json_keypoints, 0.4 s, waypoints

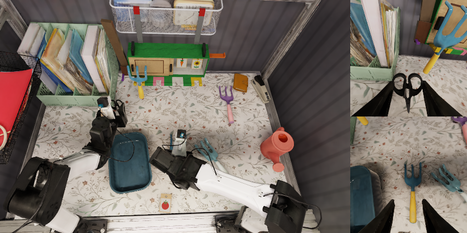R 254 -57 124, 60 0 -80, -10 -99 -8, 52. L 456 189 150, 97 -8 -23, -5 -99 15, 57. Camera 12 -1 908, 46 -7 -89, -4 -100 5
{"right": {"points": [181.3, -56.8, 219.8, 257.4, -21.5, 126.8, 250.1, -92.4, 121.4]}, "left": {"points": [340.0, 199.0, 177.1, 454.4, 150.9, 155.6, 458.3, 227.0, 143.8]}}

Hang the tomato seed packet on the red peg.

{"right": {"points": [136.2, -51.4, 218.9, 187.0, -8.6, 113.0, 178.8, -78.3, 104.4]}, "left": {"points": [357.5, 184.1, 178.4, 477.1, 166.1, 188.4, 477.6, 201.1, 179.6]}}
